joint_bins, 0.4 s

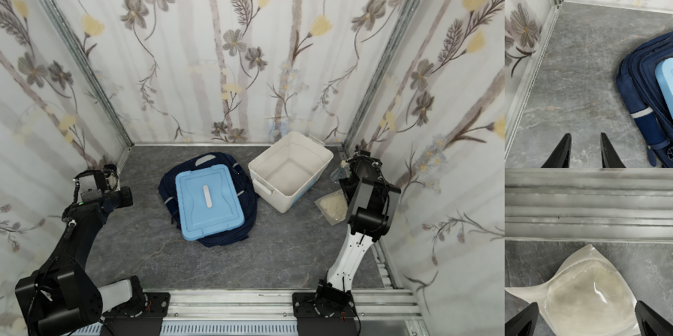R joints -22 119 92 -59 7 66, 374 -475 51, 1 -13 -99, -100 -3 -1, 93. L joints 19 69 48 -25 6 5, 327 401 162, 68 13 -72, 19 -98 1, 30. Camera -134 -64 880, 63 -1 -77, 0 -100 1

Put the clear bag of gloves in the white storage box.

127 130 128 131 128 127 251 128 128 128 128 128 128 80
